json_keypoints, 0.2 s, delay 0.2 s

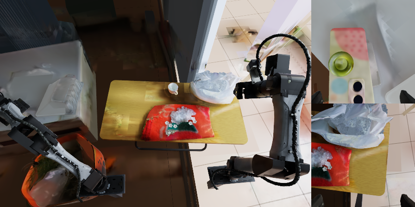R 270 -350 317, 49 1 -87, 0 -100 -2, 93. L 377 764 111, 37 46 -81, 77 -63 0, 93. Camera -141 48 968, 51 -2 -86, -8 -100 -2
{"right": {"points": [210.3, -352.1, 421.2, 269.5, -293.8, 317.8, 269.5, -407.0, 315.9]}, "left": {"points": [332.6, 709.1, 208.4, 421.2, 727.8, 111.4, 333.8, 799.7, 111.5]}}

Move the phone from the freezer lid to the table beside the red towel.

{"left": {"points": [337.6, 730.4, 199.9, 425.5, 755.4, 103.6, 333.5, 821.5, 103.5]}}
